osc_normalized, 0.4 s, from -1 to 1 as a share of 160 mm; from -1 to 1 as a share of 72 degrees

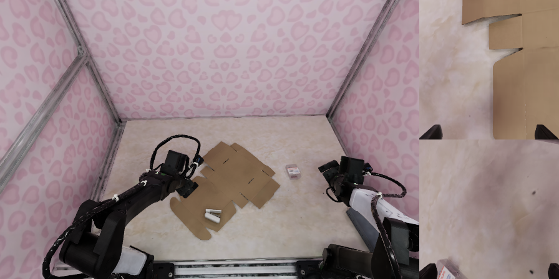R 312 -405 89, 63 -28 -73, -75 -47 -46, 94. L 323 176 87, 53 -19 -83, -68 -67 -29, 81. Camera -131 72 866, 64 1 -76, -1 -100 -2

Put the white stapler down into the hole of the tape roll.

[-0.321, -0.236, 0.025, 0.226, 0.080, -0.353, -1.00, -0.328, -0.376, 0.021, 0.150, 0.164, -0.356, -0.50]
